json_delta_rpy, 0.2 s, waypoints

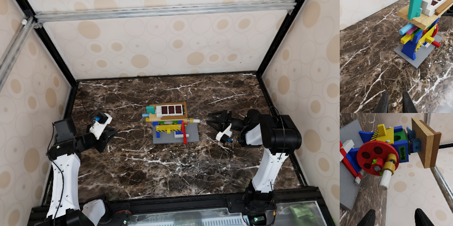R 358 -177 119, 33 94 -2, 16 -4 99, 47. L 278 253 201, 57 -63 -53, -74 -67 0, 19. Camera -113 46 927, 54 -4 -84, -7 -100 0

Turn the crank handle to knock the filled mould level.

{"right": {"position": {"x": -5.5, "y": 18.1, "z": -12.4}, "rotation": {"roll": -4.0, "pitch": -12.4, "yaw": 7.3}, "grip": 0.52}, "left": {"position": {"x": 0.1, "y": -0.2, "z": -0.2}}}
